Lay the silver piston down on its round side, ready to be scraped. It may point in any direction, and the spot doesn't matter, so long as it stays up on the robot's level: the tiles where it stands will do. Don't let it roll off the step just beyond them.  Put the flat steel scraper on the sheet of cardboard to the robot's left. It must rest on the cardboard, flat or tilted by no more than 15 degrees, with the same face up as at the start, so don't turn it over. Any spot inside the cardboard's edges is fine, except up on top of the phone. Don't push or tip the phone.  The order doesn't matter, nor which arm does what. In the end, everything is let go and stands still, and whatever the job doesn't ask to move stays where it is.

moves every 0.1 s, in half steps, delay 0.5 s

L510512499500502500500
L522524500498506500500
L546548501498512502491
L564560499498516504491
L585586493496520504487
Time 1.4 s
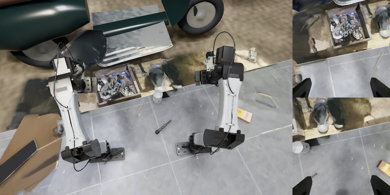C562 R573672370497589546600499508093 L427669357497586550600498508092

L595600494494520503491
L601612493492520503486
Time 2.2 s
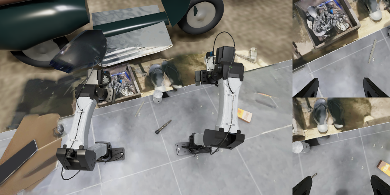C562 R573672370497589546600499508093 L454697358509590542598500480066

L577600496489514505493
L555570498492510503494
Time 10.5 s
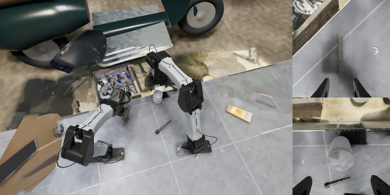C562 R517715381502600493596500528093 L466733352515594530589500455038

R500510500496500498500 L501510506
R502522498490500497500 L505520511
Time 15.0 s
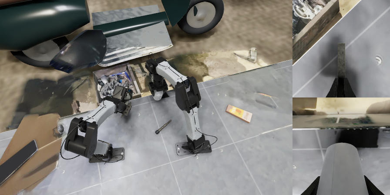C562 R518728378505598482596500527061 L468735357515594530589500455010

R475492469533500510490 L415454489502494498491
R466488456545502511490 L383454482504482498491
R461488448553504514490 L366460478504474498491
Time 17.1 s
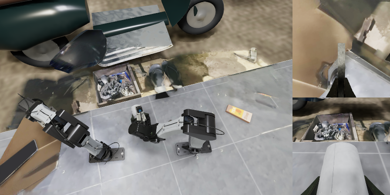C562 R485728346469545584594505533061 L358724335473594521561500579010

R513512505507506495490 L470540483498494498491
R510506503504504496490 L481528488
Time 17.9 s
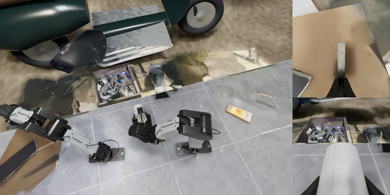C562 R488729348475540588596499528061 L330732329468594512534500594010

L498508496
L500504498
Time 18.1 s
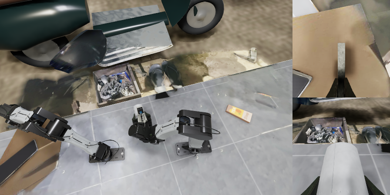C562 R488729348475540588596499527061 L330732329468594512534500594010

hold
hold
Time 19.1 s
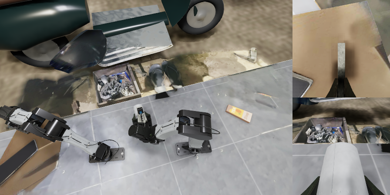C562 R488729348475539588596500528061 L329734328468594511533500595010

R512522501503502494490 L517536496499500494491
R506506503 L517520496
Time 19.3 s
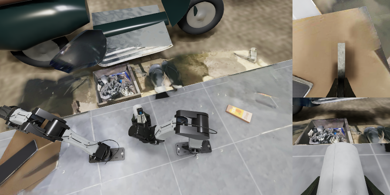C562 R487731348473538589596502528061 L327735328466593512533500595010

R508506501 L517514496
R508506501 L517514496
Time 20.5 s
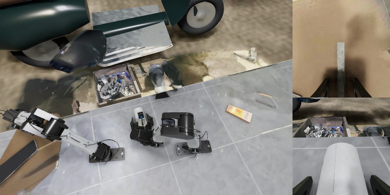C562 R488740348475534591596499527091 L328744328468594511533500595038

R493424491487498505500 L508436497
R483380488483500512500 L506400499
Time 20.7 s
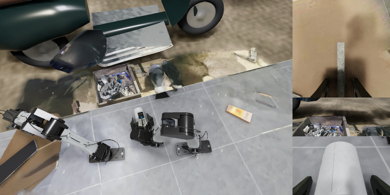C562 R488741348475535590596498527092 L328744328468594511533500595038

R469352491472502521500 L496368502503500510500
R461344492463502524500 L481338506508500521500
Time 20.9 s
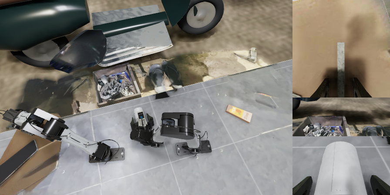C562 R489742348476536590596495527092 L328744328468594512533500595038

R464376494463502524500 L475348509507500525500
R466408498467504525500 L477376508508500523500
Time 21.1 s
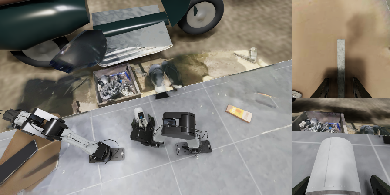C562 R492741347479539590595489528092 L331744327471595510533500595038

R476448499478504522500 L477416508506500517500
R482468502486502519500 L479442508504500515500
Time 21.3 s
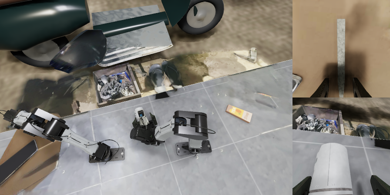C562 R493733346482545588595484528092 L336742325479597508533500595038

R486474502492502517500 L475450509504500515500
R489472505496502516500 L477452510504500515500
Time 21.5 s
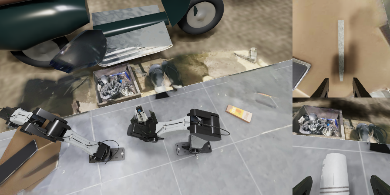C562 R492722345482552584595486529092 L337733325478597508533500595038

R489470505497502514500 L475452509504500515500
R491470507499504514500 L475452509504500515500
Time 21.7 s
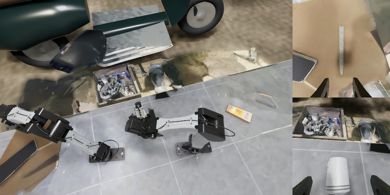C562 R490716345481559579595491529092 L337726325475596509533500595038

R491472505499502512500 L481458508505500513500
R496484504499502508500 L489470505503500508500
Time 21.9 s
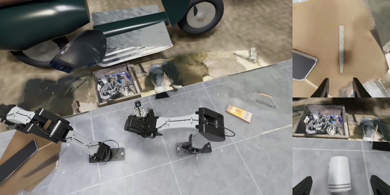C562 R490716344481560578595492530092 L337726325475596509532500595038

R498494502 L496482504
L498492502
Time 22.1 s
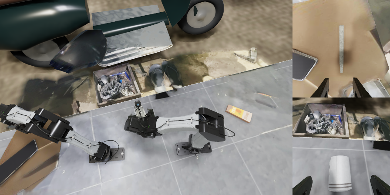C562 R490717344480560577595493530092 L336725325475596509532500595038

hold
hold
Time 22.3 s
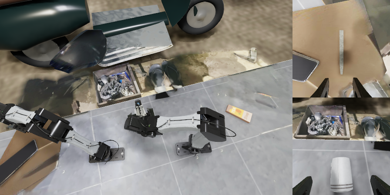C562 R489714345479560577596496529092 L335723325472595510532500595038

hold
hold
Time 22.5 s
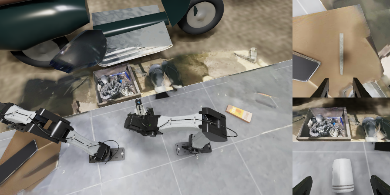C562 R489713345478560577596499529092 L334720326470595511532500595038

hold
hold
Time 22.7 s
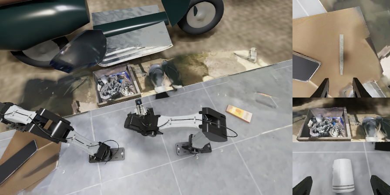C562 R489713345478560577596499529092 L334720326469595511532500595038

hold
hold
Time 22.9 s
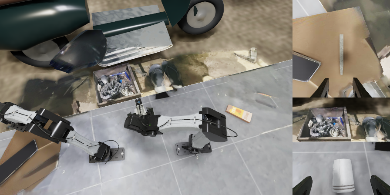C562 R488713345478560577596499529092 L334720326469595511532500595038

hold
hold
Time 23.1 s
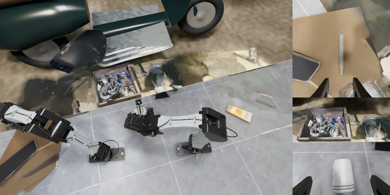C562 R488713345478560577596499529092 L334720326469595511532500595038

hold
hold
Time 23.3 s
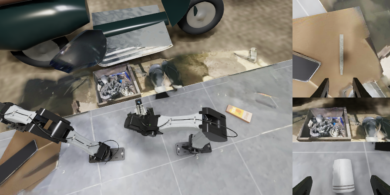C562 R488713345478560577596499529092 L334720326469595511532500595038

hold
hold
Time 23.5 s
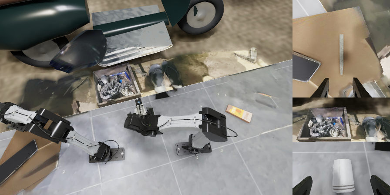C562 R488713345478560577596499529092 L334720326469595511532500595038

done
